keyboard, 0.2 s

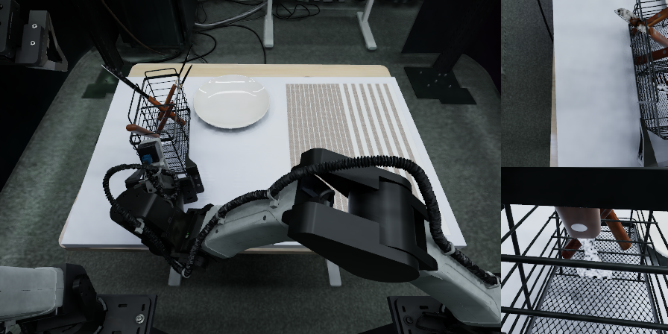R -169 483 342, -21 18 96, 97 -6 23, 83. L -307 246 344, 1 88 47, 100 0 -2, 94. Camera 550, 0 82 57, 100 0 0

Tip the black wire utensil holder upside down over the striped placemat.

R> r7 s2 i1 e1 j1 x41
